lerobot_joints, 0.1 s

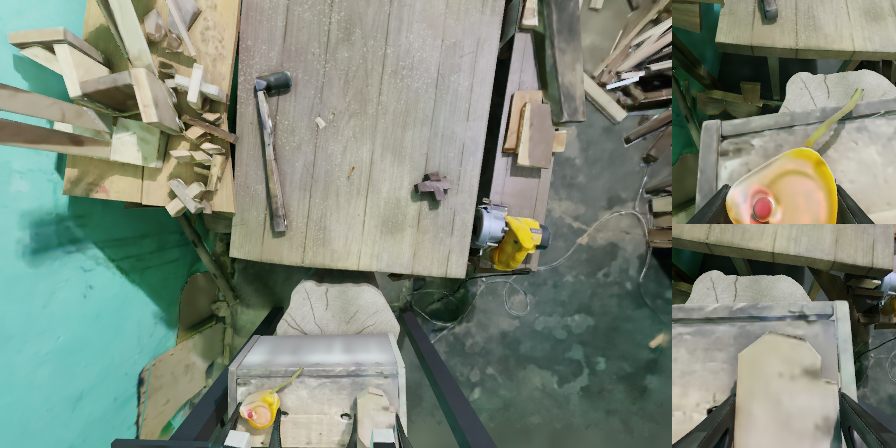R joints 81 87 39 -37 34 78, 127 -79 27, 55 0 -83, 2 -100 1, 66. L joints -81 72 22 -26 -40 -69, 136 128 25, 67 -9 -74, -12 -99 2, 65. Camera 492 -31 500, -5 4 -100, 0 -100 -4
{"right_j1.pos": 81.2, "right_j2.pos": 86.8, "right_j3.pos": 39.2, "right_j4.pos": -36.7, "right_j5.pos": 33.7, "right_j6.pos": 78.2, "right_grip.pos": 72, "left_j1.pos": -81.5, "left_j2.pos": 71.8, "left_j3.pos": 22.0, "left_j4.pos": -26.2, "left_j5.pos": -40.2, "left_j6.pos": -69.5, "left_grip.pos": 71}

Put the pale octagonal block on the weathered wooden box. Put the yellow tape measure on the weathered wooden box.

{"right_j1.pos": 81.8, "right_j2.pos": 87.9, "right_j3.pos": 38.5, "right_j4.pos": -34.5, "right_j5.pos": 36.1, "right_j6.pos": 78.7, "right_grip.pos": 28, "left_j1.pos": -81.2, "left_j2.pos": 70.2, "left_j3.pos": 20.0, "left_j4.pos": -26.5, "left_j5.pos": -42.0, "left_j6.pos": -69.1, "left_grip.pos": 27}
